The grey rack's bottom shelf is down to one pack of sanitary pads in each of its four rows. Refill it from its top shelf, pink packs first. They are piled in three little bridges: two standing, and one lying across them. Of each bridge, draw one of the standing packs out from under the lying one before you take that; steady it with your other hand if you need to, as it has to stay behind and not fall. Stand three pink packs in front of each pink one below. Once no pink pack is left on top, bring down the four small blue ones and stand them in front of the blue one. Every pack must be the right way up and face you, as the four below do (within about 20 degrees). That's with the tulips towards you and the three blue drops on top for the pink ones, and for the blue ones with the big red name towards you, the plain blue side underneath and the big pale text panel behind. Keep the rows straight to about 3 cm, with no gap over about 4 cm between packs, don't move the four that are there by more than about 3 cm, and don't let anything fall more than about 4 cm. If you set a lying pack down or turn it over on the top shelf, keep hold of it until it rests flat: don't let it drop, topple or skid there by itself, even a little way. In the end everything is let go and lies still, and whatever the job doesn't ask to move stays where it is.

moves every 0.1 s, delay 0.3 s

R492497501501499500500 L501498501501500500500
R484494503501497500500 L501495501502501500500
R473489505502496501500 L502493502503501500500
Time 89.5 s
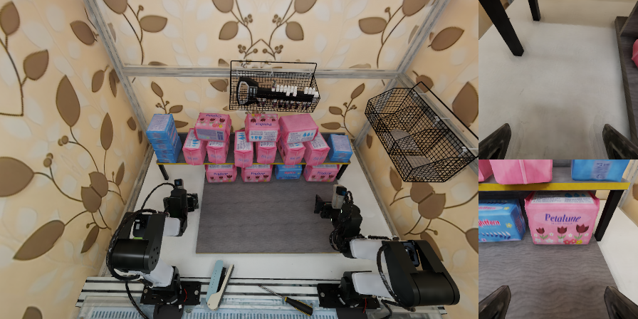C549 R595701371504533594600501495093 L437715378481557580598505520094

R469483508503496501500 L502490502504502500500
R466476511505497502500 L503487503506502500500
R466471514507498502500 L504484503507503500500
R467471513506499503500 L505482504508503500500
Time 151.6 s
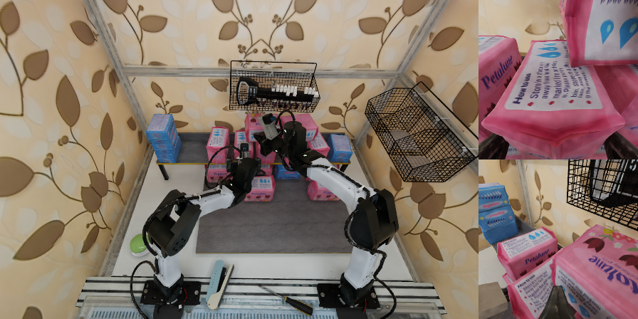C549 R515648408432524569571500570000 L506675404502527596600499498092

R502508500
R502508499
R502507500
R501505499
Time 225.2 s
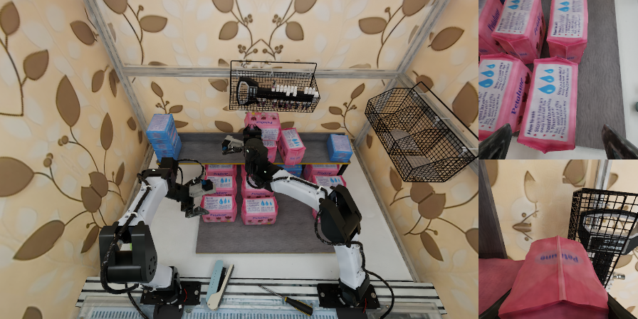C549 R513648416501501600498400501071 L471685354568572511512505401092

hold
hold
R500501502
R499502501
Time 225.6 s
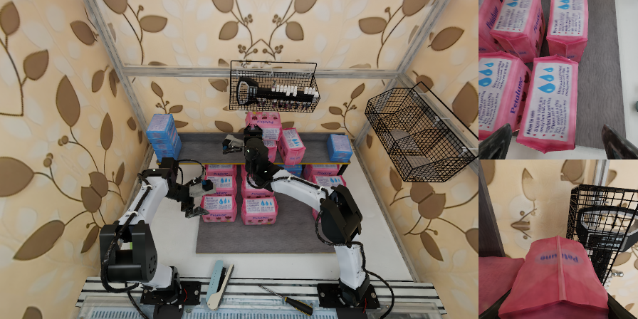C549 R514647416502500600498400501071 L471686354568573511512504401092

R499502501
R499503501
R499503501
R499501493 L500499501
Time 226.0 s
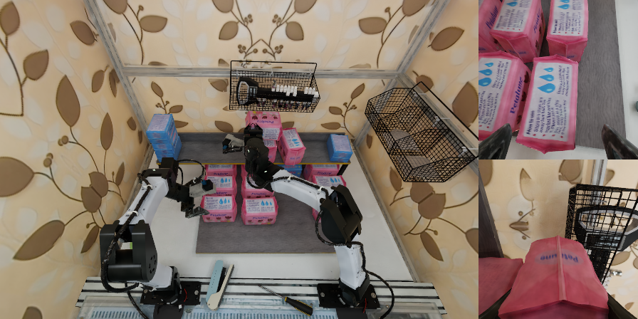C549 R514647416502500600499400500071 L471686354568573511512504401092

R499499484 L501499501500499499500
R503497473499503502490 L501499501
R506489462499505505490 L502498501
R512477456501509511490 L502498501
R519473455501512514490 L502498501500498498500
R527478457500516516490 L503498501
R530488460498518516490 L503497501
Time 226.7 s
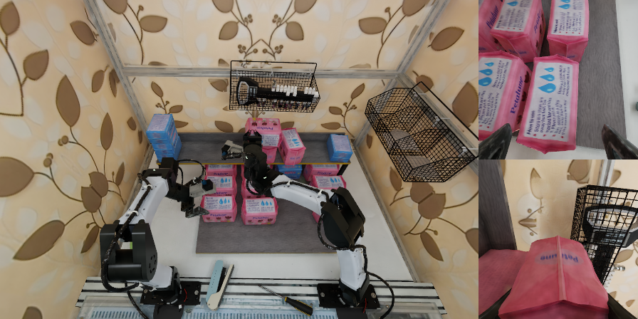C549 R513649407505502600501400502071 L471686354568573511512504401092

R532499462495519516490 L503496501
R532507463494519516490 L503495501500498498500
R533512464493519516490 L504495501501498497500
R535515466493518516490 L504495501501498497500
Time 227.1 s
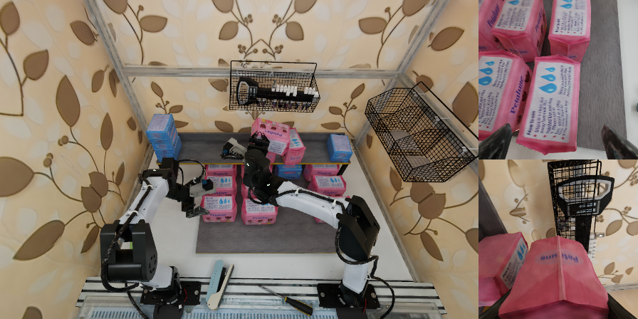C549 R519640396517501598518402498071 L471686355568572511513503401092

R537517468494518517490 L504494500501498497500
R538515469495518518490 L505493501501498497500
R541514468495518518490 L505492501501499497500
R543515467495518516490 L505491500502499497500
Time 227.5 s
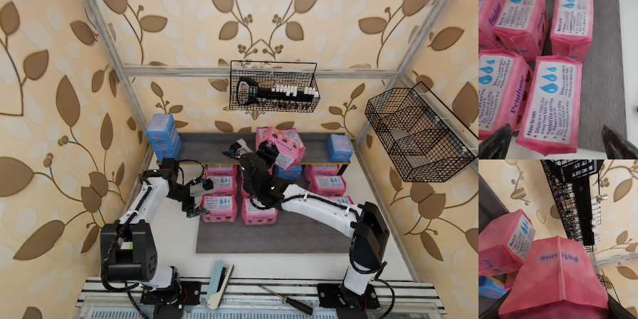C549 R527642385533511594540408497071 L471687355568572512515502401092

R545522467495519514490 L505491500502498497500
R545528467493519512490 L505491501502498496500
R544533469492518511490 L505491500502498496500
R543533470491517511490 L505490501502498496500
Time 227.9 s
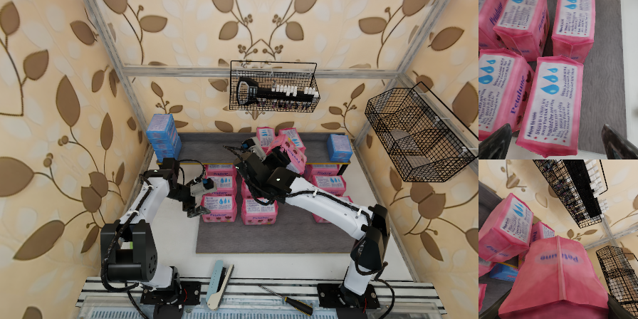C549 R535641379540521589561422491071 L471687355568572513516502401092

R543529471492517512490 L505490501502498496500
R543525471492517512490 L506490501502499496500
R546523470492517512490 L506490501502499496500
R548519468493516513490 L506490500502499496500
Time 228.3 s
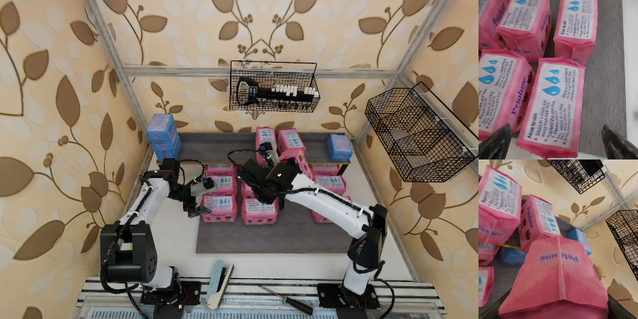C549 R544648372548534581575437482071 L472687356569572514518501402092

R548516468493516513490 L505490500502498496500
R546515468493517513490 L505490500502498496500
R543516470492517512490 L505490501502498497500
R542519469491517511490 L506490501503498497500
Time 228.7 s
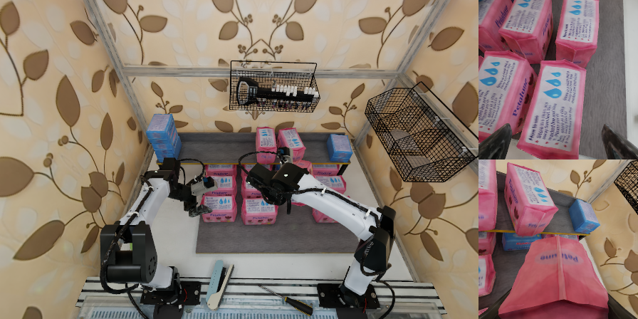C549 R553654366550547572584454471071 L472686356569571514520501402092

R541520468490517511490 L506490501503499497500
R541520466490517511490 L505490501503498496500
R541519466489517511490 L504490502503498496500
R540519465488517510490 L505490502502498496500
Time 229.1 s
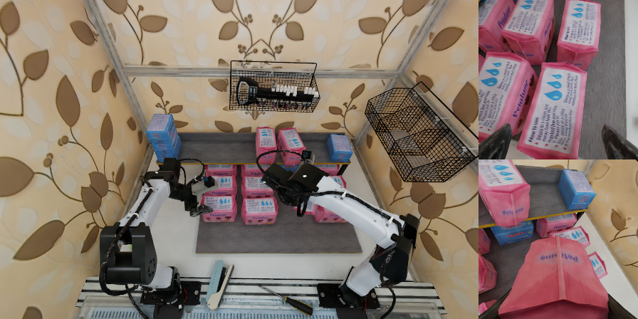C549 R563658360549559564586474457071 L473686356570570516522500402092

R538519465488517510490 L505490502502498496500
R536520464487517510490 L505490502503499496500
R536521463486518510490 L505490501503499496500
R535520463485518510490 L505489501503499497500
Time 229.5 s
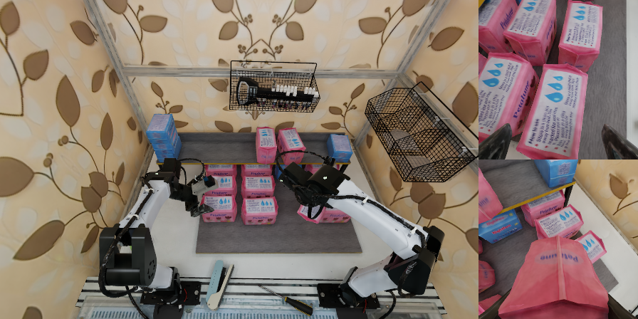C549 R574662353546572553581492441071 L474686357570569517524499403092

R534521462485518510490 L505489501503499497500
R532522461484517510490 L506489502503498497500
R531524461483517511490 L505490502503498496500
R529525462483517511490 L505490502503498496500
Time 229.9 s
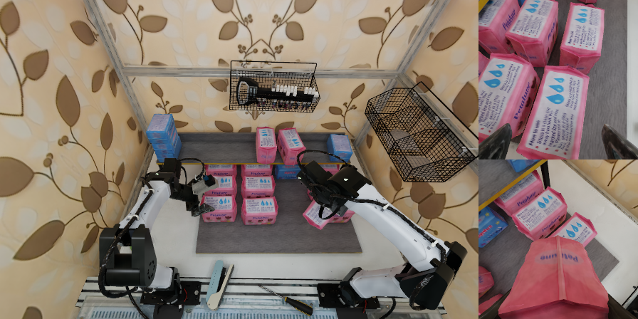C549 R582665348541580543570502429071 L474686357570569518525499403092

R527527464483517512490 L504490502503498496500
R524528465483517513490 L504489502503499497500
R522528467484516514490 L505489502503499497500
R520529469484515515490 L505489502503499497500
